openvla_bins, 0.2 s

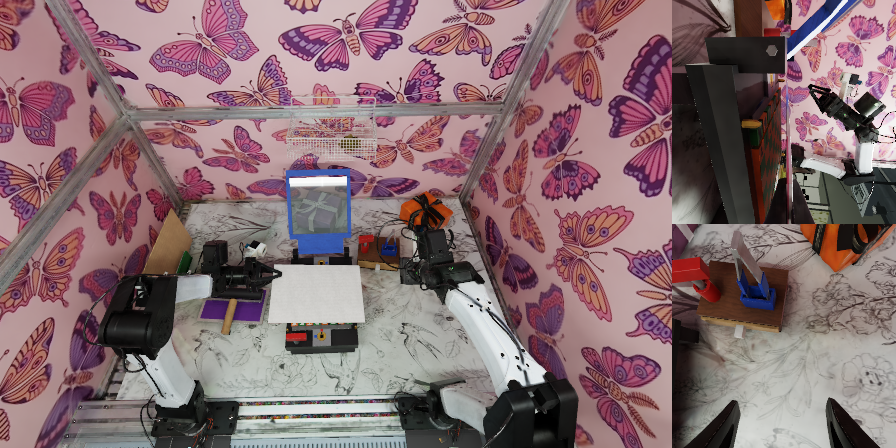R 216 123 812, -1 8 100, 100 -2 1, 60. L -169 147 858, 99 0 11, 9 -63 -77, 2. Camera 888, -1 -63 -78

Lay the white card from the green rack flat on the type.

128 128 128 128 128 128 165 128 129 130 126 127 129 0
